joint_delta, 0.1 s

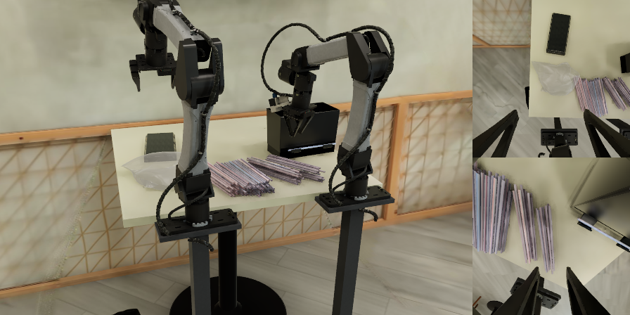R joints 13 84 67 -68 -2 -18, 260 -162 140, 9 6 -99, 52 -85 -1, 41. L joints 13 77 99 -84 6 11, 275 275 317, 46 0 -89, 0 -100 1, 93. Camera -1004 455 613, 88 -29 -37, -31 -95 0

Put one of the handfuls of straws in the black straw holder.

R535520428575518502502
